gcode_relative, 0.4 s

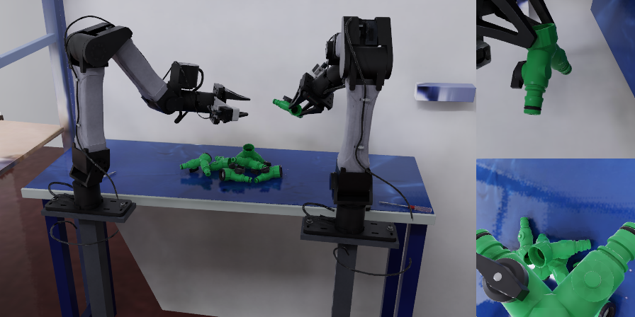R 335 -164 193, 31 65 -69, 23 -76 -61, 33. L 325 -18 193, 39 -90 -17, -10 14 -99, 39. Camera -1010 -241 610, 91 16 -39, 18 -98 0

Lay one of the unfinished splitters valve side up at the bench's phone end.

T1 G91 G1 X17.1 Y-100.9 Z-44.4 A-13.4 B-7.1 C-14.3 S0.0
T2 G91 G1 X-11.6 Y-22.9 Z-15.0 A13.7 B27.8 C14.0 S39.9
